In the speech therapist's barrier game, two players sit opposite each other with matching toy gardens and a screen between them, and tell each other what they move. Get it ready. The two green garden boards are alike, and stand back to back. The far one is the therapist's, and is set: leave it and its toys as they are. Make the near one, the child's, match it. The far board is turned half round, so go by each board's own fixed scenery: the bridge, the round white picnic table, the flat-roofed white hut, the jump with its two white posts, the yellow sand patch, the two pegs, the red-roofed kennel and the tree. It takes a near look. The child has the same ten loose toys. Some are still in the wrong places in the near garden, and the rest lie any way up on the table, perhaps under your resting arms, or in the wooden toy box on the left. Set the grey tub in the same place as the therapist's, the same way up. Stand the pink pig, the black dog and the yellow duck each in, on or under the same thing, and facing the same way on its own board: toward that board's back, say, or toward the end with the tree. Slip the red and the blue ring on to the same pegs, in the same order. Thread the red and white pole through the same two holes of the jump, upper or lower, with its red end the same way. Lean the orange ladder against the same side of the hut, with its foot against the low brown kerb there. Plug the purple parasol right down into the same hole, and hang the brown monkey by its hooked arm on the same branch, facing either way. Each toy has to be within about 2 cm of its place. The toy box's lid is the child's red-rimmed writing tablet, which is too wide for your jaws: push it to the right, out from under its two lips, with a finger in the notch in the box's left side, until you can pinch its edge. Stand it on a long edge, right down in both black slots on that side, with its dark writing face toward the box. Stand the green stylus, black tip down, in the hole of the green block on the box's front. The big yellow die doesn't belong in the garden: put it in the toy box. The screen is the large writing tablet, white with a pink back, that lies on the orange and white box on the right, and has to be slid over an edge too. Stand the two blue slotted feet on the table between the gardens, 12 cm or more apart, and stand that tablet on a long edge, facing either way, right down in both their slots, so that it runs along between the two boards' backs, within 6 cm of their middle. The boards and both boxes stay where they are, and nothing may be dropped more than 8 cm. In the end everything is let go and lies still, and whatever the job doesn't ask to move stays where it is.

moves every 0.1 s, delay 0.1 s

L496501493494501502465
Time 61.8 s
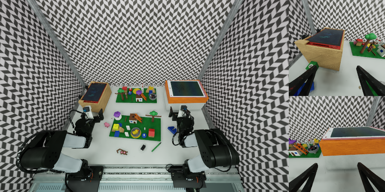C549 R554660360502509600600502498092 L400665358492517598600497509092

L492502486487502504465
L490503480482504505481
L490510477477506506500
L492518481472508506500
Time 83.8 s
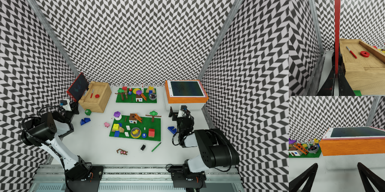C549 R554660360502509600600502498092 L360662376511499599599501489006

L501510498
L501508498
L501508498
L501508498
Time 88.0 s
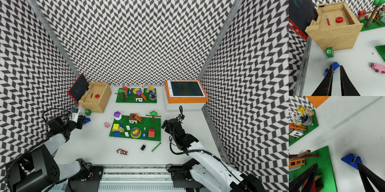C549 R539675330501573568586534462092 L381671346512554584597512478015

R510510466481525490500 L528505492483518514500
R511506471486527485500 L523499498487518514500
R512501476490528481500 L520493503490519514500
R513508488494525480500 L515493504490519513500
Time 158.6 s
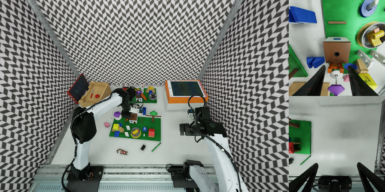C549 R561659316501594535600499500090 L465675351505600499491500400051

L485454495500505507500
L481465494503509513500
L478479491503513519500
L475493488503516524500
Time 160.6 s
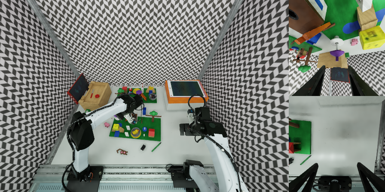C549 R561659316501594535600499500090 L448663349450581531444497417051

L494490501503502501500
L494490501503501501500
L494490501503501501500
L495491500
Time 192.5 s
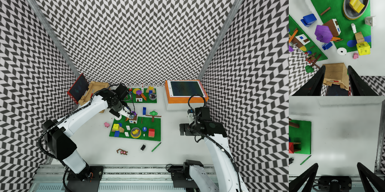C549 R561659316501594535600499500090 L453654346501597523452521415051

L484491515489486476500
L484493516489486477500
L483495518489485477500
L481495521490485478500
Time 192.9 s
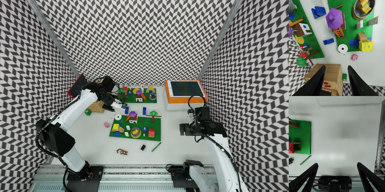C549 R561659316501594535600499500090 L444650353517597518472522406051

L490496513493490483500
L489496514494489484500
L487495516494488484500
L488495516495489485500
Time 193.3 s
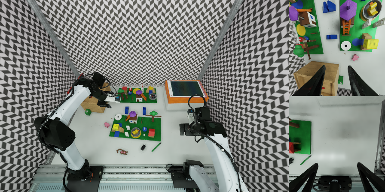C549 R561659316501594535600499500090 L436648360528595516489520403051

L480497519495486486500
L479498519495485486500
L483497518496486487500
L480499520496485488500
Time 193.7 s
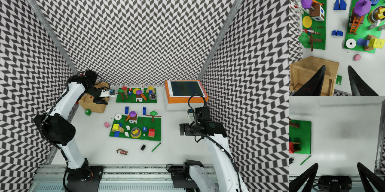C549 R561659316501594535600499500090 L427647367534592519507518402051

L478500520496484488500
L481500519496485489500
L476501519496484489500
L475502520496483489500
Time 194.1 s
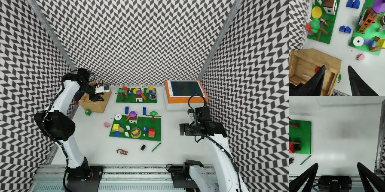C549 R561659316501594535600499500090 L418647373536590523523515404051

L478502517497485489500
L475504518497484489500
L473505519497483490500
L477504519498485491500
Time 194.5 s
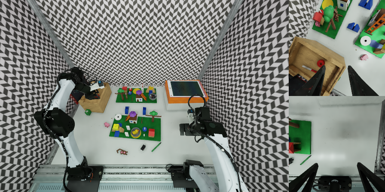C549 R561659316501594535600499500090 L407648379537589528542511410051

L475506519499484491500
L476507519499485491500
L476506520500486492500
L484505518501490493500
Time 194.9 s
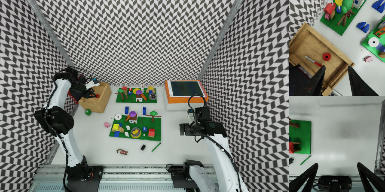C549 R561659316501594535600499500090 L397649383535588532557508418051

L490509513500492493500
L494512511500493494500
L494513511500494494500
L494515510499494494500
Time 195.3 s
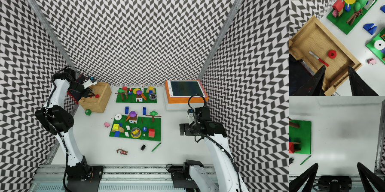C549 R561659316501594535600499500090 L392651386533588535564506424051

L495517508498495494500
L496517507498496494500
L497515506498496495500
L496514506499497495500
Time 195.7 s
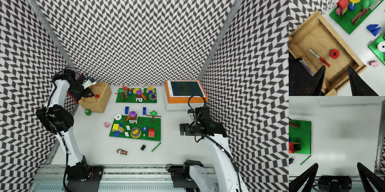C549 R561659316501594535600499500090 L390653388533588535568504427051

L496514506499497495500
L497513505499497496500
L499511505499498496500
L501509504499499496500
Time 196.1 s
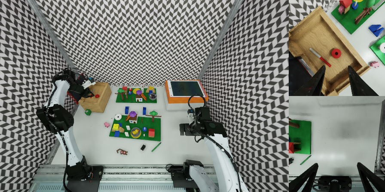C549 R561659316501594535600499500090 L389655389533588535570502429051

L501509504500500496500
L501508503500500496500
L501506503500500497500
L501506503500500497500
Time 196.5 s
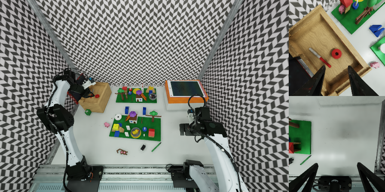C549 R561659316501594535600499500090 L388656389533588535571502429051

L502505502
L502503501
hold
hold
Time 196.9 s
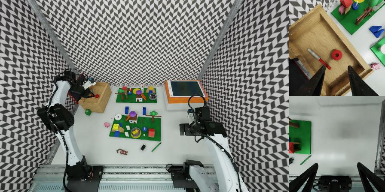C549 R561659316501594535600499500090 L389658390535587535571500430051

hold
hold
hold
L505509502500502500500
L509517505
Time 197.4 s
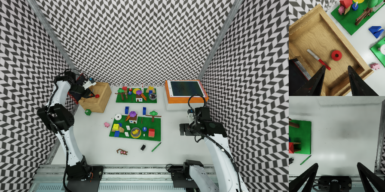C549 R561659316501594535600499500090 L389658390535587535571499429051

L512521506499504500500
L513518508500504500500
L512515510501503501500
L513514508501503501500
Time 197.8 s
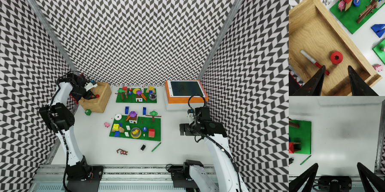C549 R561659316501594535600499500090 L390664390536587533570498429051

L511510506
L509509505
L508509505
L508510504
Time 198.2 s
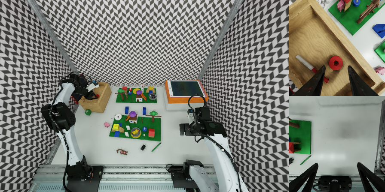C549 R561659316501594535600499500090 L391667392537587533569498428051

L505505506
L502501508502500501500
L501499507
L502498505
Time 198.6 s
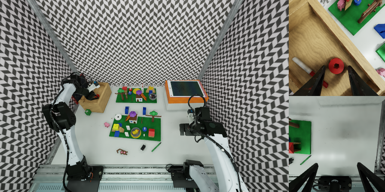C549 R561659316501594535600499500090 L392668393537587534570498428051

L503498504
L503498503
L503499502
L503499502
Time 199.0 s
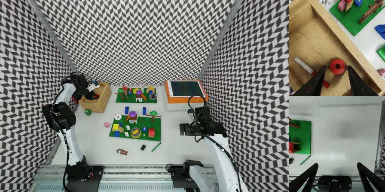C549 R561659316501594535600499500090 L392668393536586535570499428051

L503499502
L502499502
L502499502
hold
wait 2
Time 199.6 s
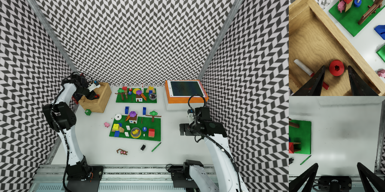C549 R561659316501594535600499500090 L393668393537586535569499428051

hold
hold
hold
hold
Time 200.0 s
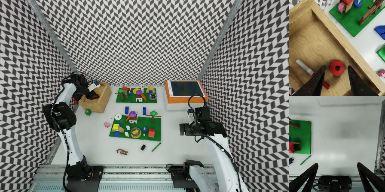C549 R561659316501594535600499500090 L393668394536586535569500428051

hold
hold
hold
L500500499500500500471
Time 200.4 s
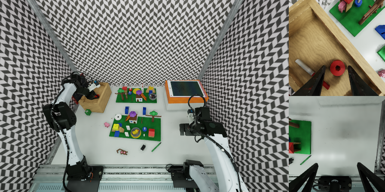C549 R561659316501594535600499500090 L392668394536587535569500428051

L500500499500500500471
L500500499500500500484
L500500499500500500490
L500500499500500500490
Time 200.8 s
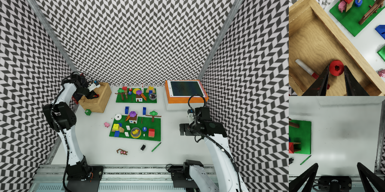C549 R561659316501594535600499500090 L392668394536587535569500428033

L500500499500500500490
L502481494499502499490
L504463488498503499490
L511445485501505499490
L518439481503507498490
L531448470502510498490
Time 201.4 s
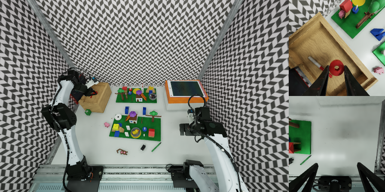C549 R561659316501594535600499500090 L392659394535586537569502428033

L541447463503512498490
L550443459507513498490
L553441460510514498490
L549452464509513498490
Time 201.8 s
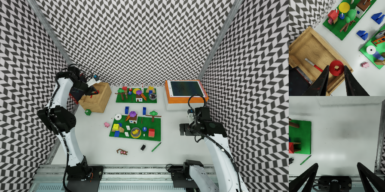C549 R561659316501594535600499500090 L402647386538586533563503422033

L544465470508511498490
L539477473506509498490
L538486474505508498490
L539488475505508498490
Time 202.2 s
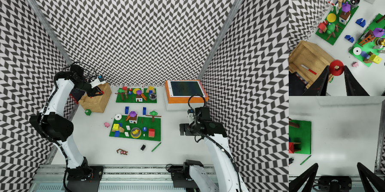C549 R561659316501594535600499500090 L417637376542585533553507415033

L538489476506508499490
L537492477506508499490
L536496477506507499490
L535499477505507499490
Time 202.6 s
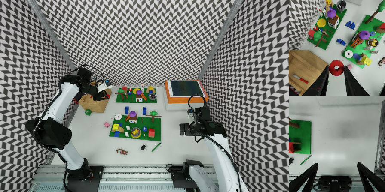C549 R561659316501594535600499500090 L431638366546584529543507410033

L523496485505504499490
L523497487505504499490
L524501485505504499490
L529506479504506499490
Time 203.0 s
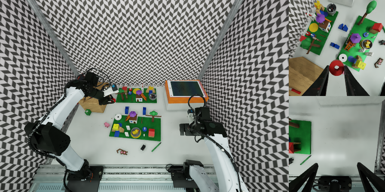C549 R561659316501594535600499500090 L441641360548584525536507407033

L524501483504505499490
L523501485504504499490
L523503484505504498490
L527509479504505499490
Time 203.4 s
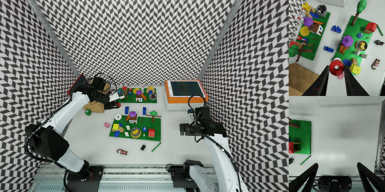C549 R561659316501594535600499500090 L450646354550584521530506405033

L522504483504505498490
L522503486504505498490
L523505485504504498490
L527509479503506498490
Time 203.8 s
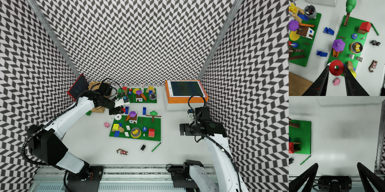C549 R561659316501594535600499500090 L457651348551585517523505403033

L523505483504505498490
L522505485504505498490
L522506486504504498490
L526511482503505498490
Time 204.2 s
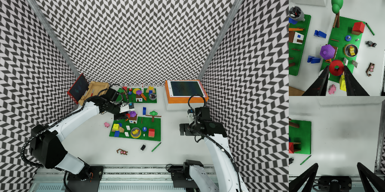C549 R561659316501594535600499500090 L466658340551585512516504401033

L523508484503505498490
L524508485503505498490
L526509486503505498490
L529515483502506499490
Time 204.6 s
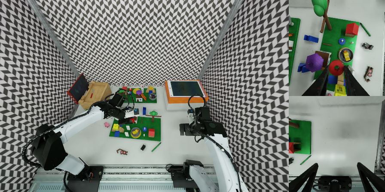C549 R561659316501594535600499500090 L474663334552585508509504400033

L525514485501506499490
L524518486500505500490
L524521486500505500490
L525522485500506500490
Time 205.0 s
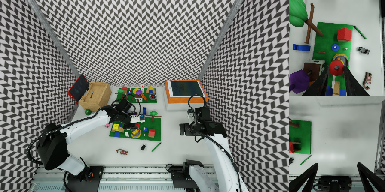C549 R561659316501594535600499500090 L482667328553585504501504400033

L523520485499506500490
L518518490500504500490
L513515493500502500490
L509514494500502500490
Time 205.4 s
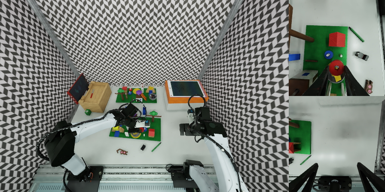C549 R561659316501594535600499500090 L490675322552586498494502400033

L507512495
L506511497
L505509497500501500490
L505509497
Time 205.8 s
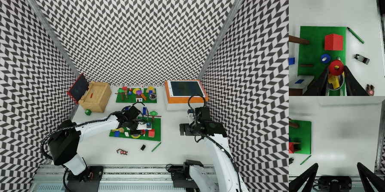C549 R561659316501594535600499500090 L492678320551586497492501400033

L504510497
L504510496500501500490
L503508497
L502505498
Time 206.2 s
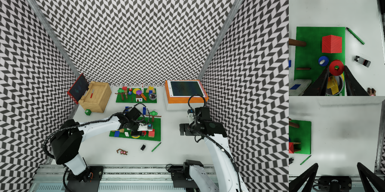C549 R561659316501594535600499500090 L493680319551586496491501400033

L501503500
L500502500
L499503499
L499503499
L499502499
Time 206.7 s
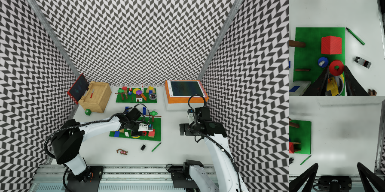C549 R561659316501594535600499500090 L494681319551586496491501400033

hold
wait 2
L500503500499500501490
L499506499
L499509499498500502490
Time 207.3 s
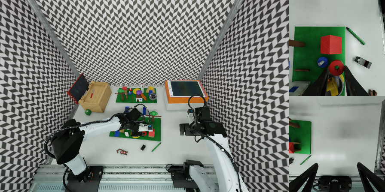C549 R561659316501594535600499500090 L494681319551586496491501400033

L498509499498500502490
L499507499
L500507500499500502490
L500507500
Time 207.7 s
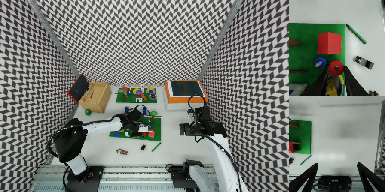C549 R561659316501594535600499500090 L493684319549587495491499400033

L500507500
L500507501
L501507502500501499490
L501507502
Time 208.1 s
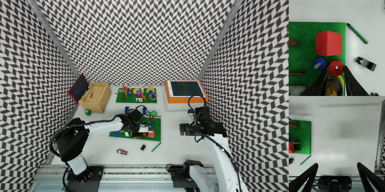C549 R561659316501594535600499500090 L493686319549587495491499400033

L501508501
L502507501501501498490
L502506501
L501506501
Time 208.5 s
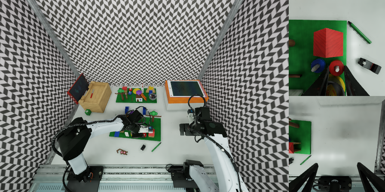C549 R561659316501594535600499500090 L494689319549587495491499400033

L500506500
L499507499500501500490
L499505499
L500503500
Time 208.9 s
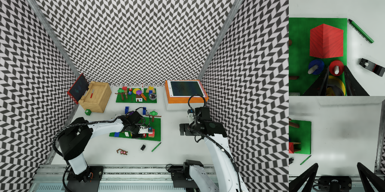C549 R561659316501594535600499500090 L493691319550587495491500400033

hold
hold
L499501500499501500515
L499501500499501500515
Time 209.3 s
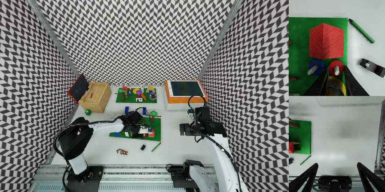C549 R561659316501594535600499500090 L494691319550587495491500400033

L499501500499501500512
hold
hold
L500499499
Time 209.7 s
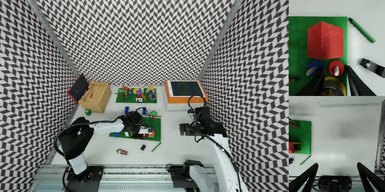C549 R561659316501594535600499500090 L493691319549587495490500400047

L492479499
L484460499498502499500
L474452498497499499500
L468447499498495499500
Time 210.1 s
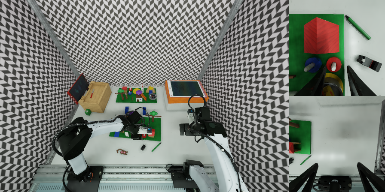C549 R561659316501594535600499500090 L492690317547588492489497401047

L459447499500489497500
L451449498502483497500
L448458496501481496500
L451466496501480495500
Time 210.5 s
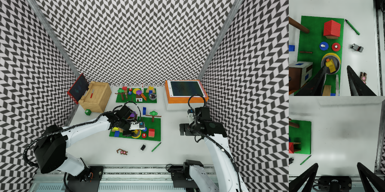C549 R561659316501594535600499500090 L479672318552586499499500400047

L456475496501481496500
L456483495500480495500
L456484495500479494500
L462487496500481494500
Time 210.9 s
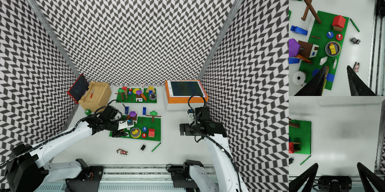C549 R561659316501594535600499500090 L464665317555583511518501402047

L463488499502481492500
L462490501504480491500
L470492502503483492500
L470493505505482492500
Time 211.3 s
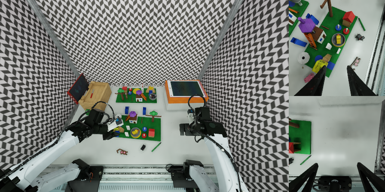C549 R561659316501594535600499500090 L452663316556580522535502406047

L468496507506480491500
L474499505505484493500
L474498509507483493500
L472499514508481492500
